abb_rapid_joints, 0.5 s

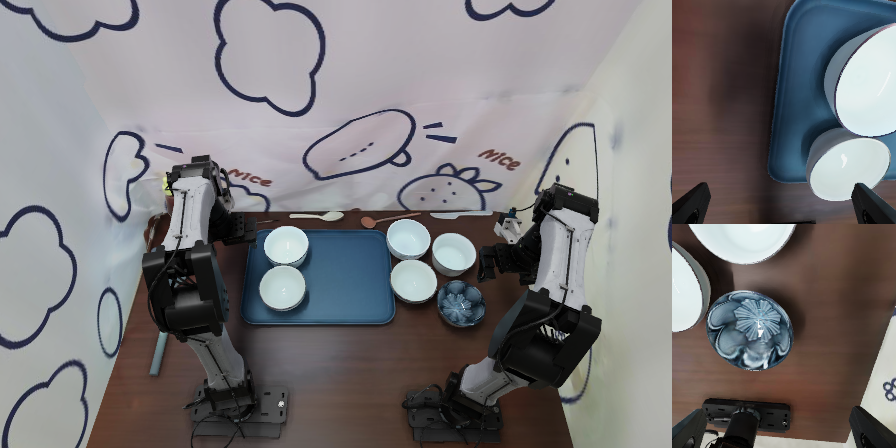R joints -26 88 84 -89 -5 -26, 231 -323 183, -1 10 -99, 0 -99 -10, 94. L joints 12 101 87 -78 8 3, 314 273 141, 1 -14 -99, 15 -98 14, 94. Camera -156 43 925, 57 -1 -82, 2 -100 2
T_ROB_R: MoveAbsJ [-25.7,88.5,83.9,-88.6,-5.0,-25.9], vmax, fine, tool0;
T_ROB_R: g_MoveTo 93.9;
T_ROB_L: MoveAbsJ [12.0,100.8,87.1,-77.7,8.1,3.2], vmax, fine, tool0;
T_ROB_L: g_MoveTo 94.1;

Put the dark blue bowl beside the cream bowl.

Stop;
